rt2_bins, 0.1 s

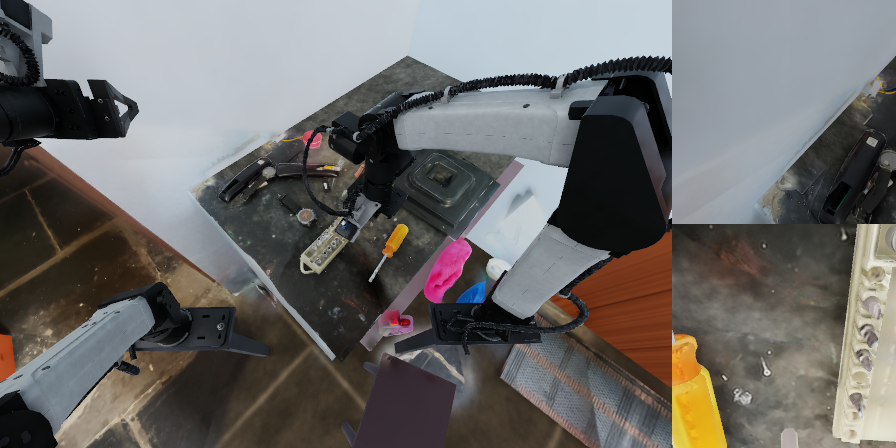R 215 -92 82, -5 -5 -100, 64 77 -7, 3. L 268 347 320, 84 -1 -54, -3 -100 -1, 94. Camera -78 2 565, 50 -2 -87, -2 -100 1

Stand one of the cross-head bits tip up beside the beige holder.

0 126 126 128 128 127 128 255 128 128 128 128 128 128 0
